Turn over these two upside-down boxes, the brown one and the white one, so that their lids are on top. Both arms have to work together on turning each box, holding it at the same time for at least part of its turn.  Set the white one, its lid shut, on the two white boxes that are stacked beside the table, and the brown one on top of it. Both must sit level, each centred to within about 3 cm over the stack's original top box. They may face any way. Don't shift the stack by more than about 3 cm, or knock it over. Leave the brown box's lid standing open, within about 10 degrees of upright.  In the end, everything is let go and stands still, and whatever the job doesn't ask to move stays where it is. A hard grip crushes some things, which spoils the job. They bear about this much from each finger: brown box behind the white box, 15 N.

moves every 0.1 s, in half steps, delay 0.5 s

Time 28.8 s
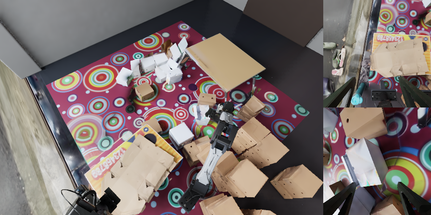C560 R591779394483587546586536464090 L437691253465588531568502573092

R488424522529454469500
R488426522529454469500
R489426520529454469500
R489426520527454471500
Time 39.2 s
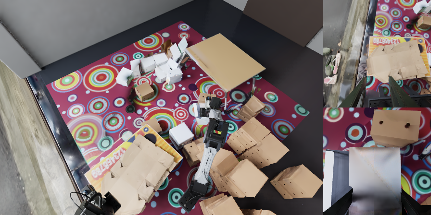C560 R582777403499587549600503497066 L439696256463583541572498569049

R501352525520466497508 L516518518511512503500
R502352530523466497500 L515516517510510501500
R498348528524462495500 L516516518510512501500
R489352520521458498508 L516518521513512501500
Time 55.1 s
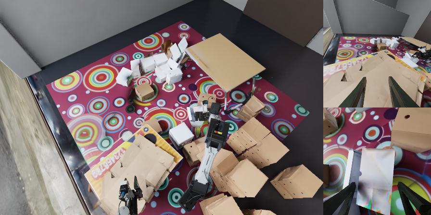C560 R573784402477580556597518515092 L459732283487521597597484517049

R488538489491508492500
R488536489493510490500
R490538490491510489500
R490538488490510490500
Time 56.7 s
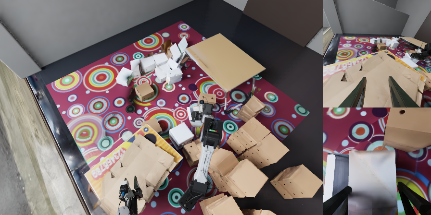C560 R573790405498583556600501502092 L459732283487521597597484517049

R500500500500500500495
R500500500500500500495
R501498501500500500495
R501498501500500500495
R501498501501500499495
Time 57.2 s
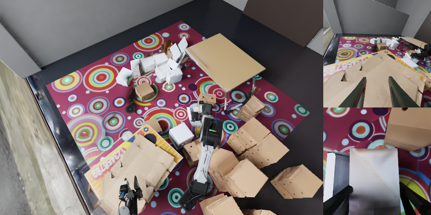C560 R572791404498583556600501502091 L459732283487521597597484517049

R500498503501500499495
R501498501501500499495
R500498503503500500495
R500498503501498501495
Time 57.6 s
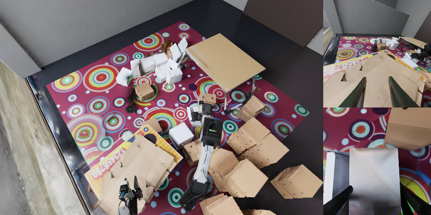C560 R572791404498583555600501502083 L459732283487521597597484517049

R500498503501498501495
R500498503500500500495
R501498501501500499495
R501498501501500499495
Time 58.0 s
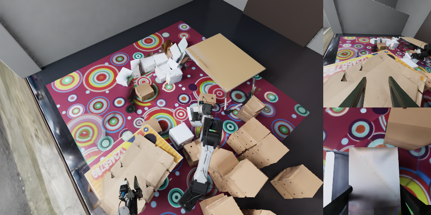C560 R572791404498583555600501502076 L459732283487521597597484517049

R501498501500500500495
R500498500500500500495
R501498501500500500495
R501498501500500500495
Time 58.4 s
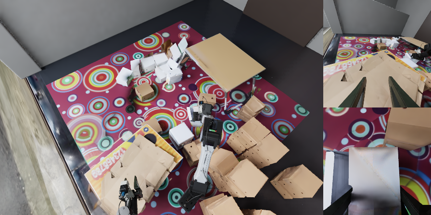C560 R572791404498583555600501502069 L459732283487521597597484517049

R501498501500500500508
R500498500
hold
hold
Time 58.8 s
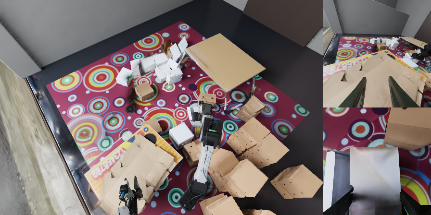C560 R572791404498583556600501502066 L459732283487521597597484517049

hold
hold
hold
hold
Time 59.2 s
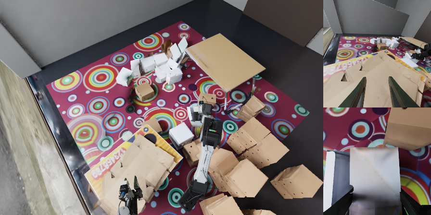C560 R572791404498583556600501502066 L459732283487521597597484517049

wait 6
R501492501
R501486501
R500478503
R500470503
R502462504
R502454507
R503456511507500498500
R503458514507500498500
R505458515508500497500
R505458515508500497500
R505458515508500497500
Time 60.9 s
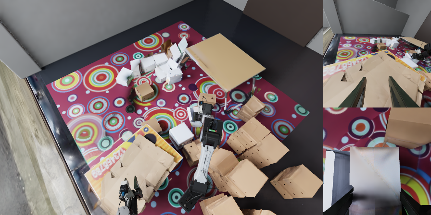C560 R572791403498585553600501502066 L459732283487521597597484517049

R505458515510500498500
R503460517510500498500
R503470511507500498500
R502486507
hold
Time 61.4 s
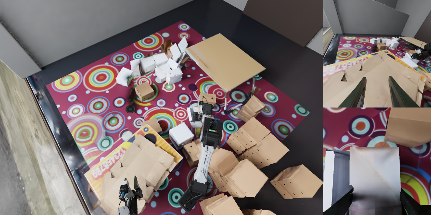C560 R572791402498585552600502502066 L459732283487521597597484517049

R500504500
R500504500
R500504500
R500504500
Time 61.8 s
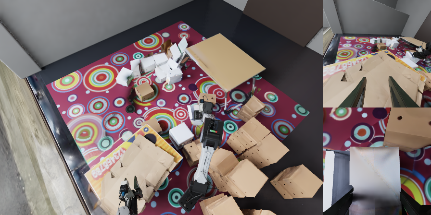C560 R572785404498583555600501502066 L459732283487521597597484517049

R500504500
R500504500
R500504500
R500504500
R500504500
R500488500
R500472500
R500444500
R502414504
R503382514507500498500
R505368521510500498500
R506366522511490497500
R503370520510482498500
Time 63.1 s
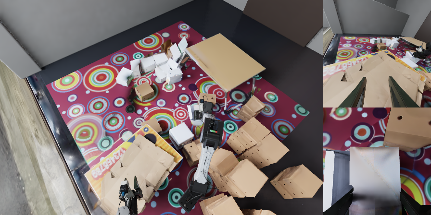C560 R572785403498584554600501502066 L459732283487521597597484517049

R502376516508470500500
R500374514508460500500
R502372513511454500500
R499368513514450500500
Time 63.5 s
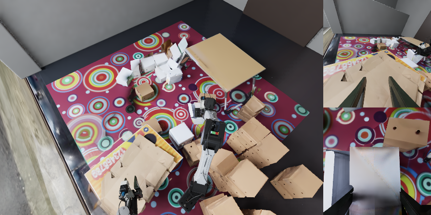C560 R572772402498585552600502502066 L459732283487521597597484517049

R486372506516448501500
R473378499516446501500
R454402484513446501500
R443416476511448503500
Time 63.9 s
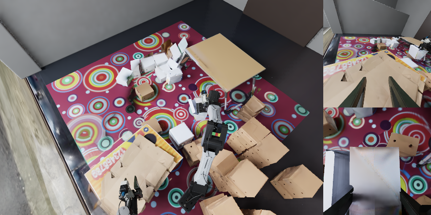C560 R571757403490586549599503515066 L459732283487521597597484517049

R433440464509450503500
R424444461511450503500
R434450471513460501500
R424466461509458503500
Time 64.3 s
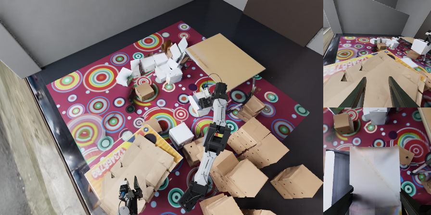C560 R569738402478585548593503538066 L459732283487521597597484517049

R418488450502458504500
R431500454499466504500
R427498453500464506500
R424494447500460506500
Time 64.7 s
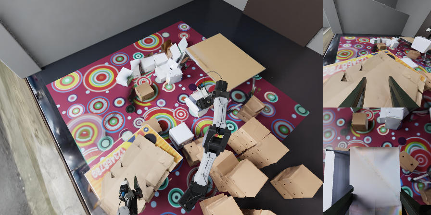C560 R562731397468584543582502557066 L459732283487521597597484517049

R435490455500466506500
R428490454503462506500
R422492448502460507500
R432494452500466506500
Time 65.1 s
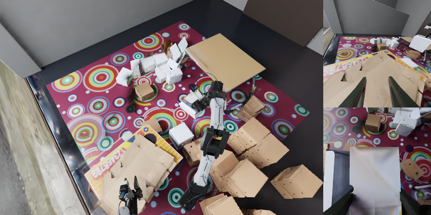C560 R553729392462584538571500570066 L459732283487521597597484517049

R428494451500464506500
R425494445500462506500
R436494451499468507500
R431494448499466507500
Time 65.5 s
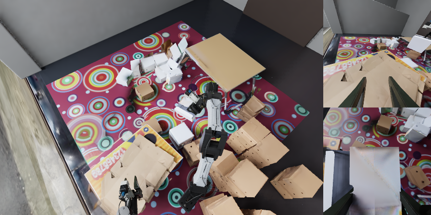C560 R544729386456584532558500581066 L459732283487521597597484517049

R426494444499462507500
R436496451499468507500
R432494450502466507500
R429494444499464507500
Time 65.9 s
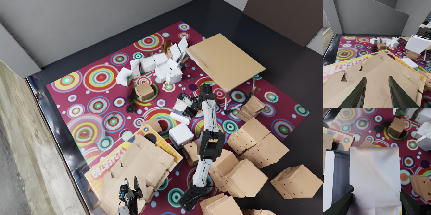C560 R534729379451584523544500590066 L459732283487521597597484517049

R439494451497468506500
R432494447499466507500
R431496442499464507500
R442496448497470506500
